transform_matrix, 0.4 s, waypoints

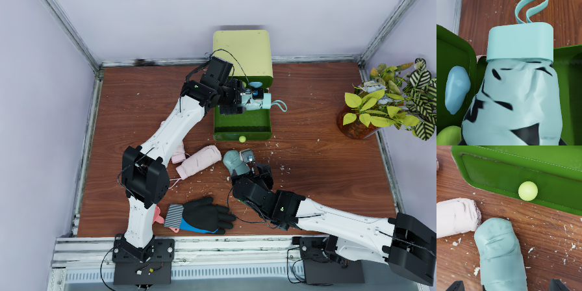R 234 -33 129, 74 20 -64, 28 -96 3, 69. L 457 -29 183, 32 -61 -73, -92 0 -40, 49. Camera 15 45 927, 35 1 -93, -1 -100 -2
right matrix: 0.608 0.281 0.742 0.234 0.200 -0.959 0.199 -0.033 0.768 0.028 -0.640 0.129; gripper: 0.069
left matrix: -0.246 -0.916 0.316 0.457 -0.793 0.003 -0.609 -0.029 0.557 -0.400 -0.728 0.183; gripper: 0.049

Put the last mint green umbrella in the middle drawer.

right matrix: 0.777 0.418 0.472 0.190 0.359 -0.909 0.213 -0.040 0.517 0.004 -0.856 0.111; gripper: 0.070
left matrix: -0.249 -0.921 0.300 0.457 -0.790 0.014 -0.613 -0.029 0.560 -0.390 -0.731 0.184; gripper: 0.017
